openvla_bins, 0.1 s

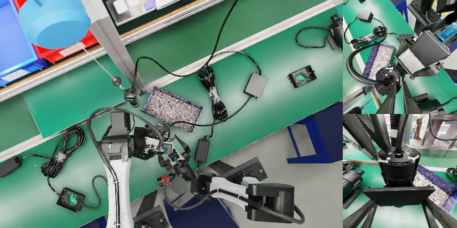R -16 115 966, -50 -78 37, 85 -53 4, 80. L -52 96 883, 56 3 83, -11 99 4, 12. Camera 1087, 0 -10 -100

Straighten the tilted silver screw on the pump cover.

128 128 128 128 128 128 207 128 128 128 128 128 128 33
